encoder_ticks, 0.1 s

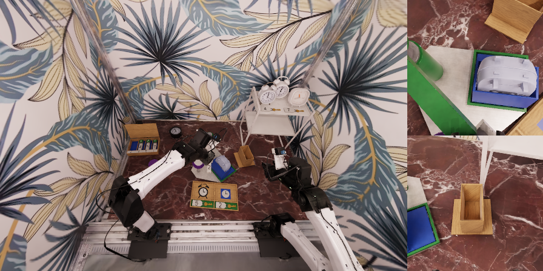R joints 9 37 46 -42 -1 -1, 245 -266 240, 81 14 -57, 18 -98 0, 51. L joints -42 90 80 -41 3 4, 316 13 207, 42 -45 -79, -74 -68 0, 26. Camera -94 68 887, 62 -3 -79, -1 -100 3
2155,2472,2567,1571,2037,2036,51,1572,3077,2963,1585,2077,2096,26

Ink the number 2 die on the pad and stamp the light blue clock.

2155,2472,2567,1571,2037,2036,50,1597,3066,2959,1571,2119,2144,12
